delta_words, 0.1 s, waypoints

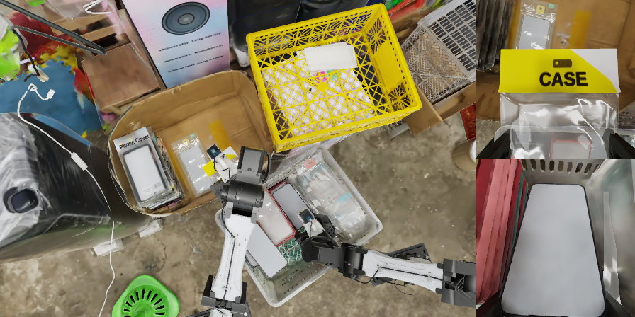R 220 1121 4, -33 78 54, 83 -4 56, 76. L -14 926 125, -18 94 29, 79 -3 61, 83. Camera 1857, 0 98 19, 100 0 0

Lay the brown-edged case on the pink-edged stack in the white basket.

R right 1 down 9 near 3 tipnear 1 ccw 1 close 10 L up 1 tipleft 1 close 10
